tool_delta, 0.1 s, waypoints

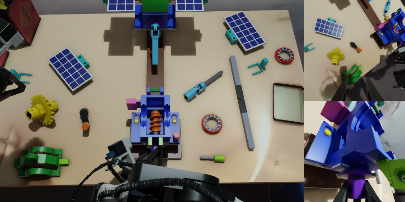R 1 758 198, 37 35 86, 68 -73 0, 25. L -290 547 288, 37 88 29, 81 -16 -56, 32. Camera 856, -1 91 41, 100 1 0

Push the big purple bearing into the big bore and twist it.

R502501501499504499475 L500501500500500499501
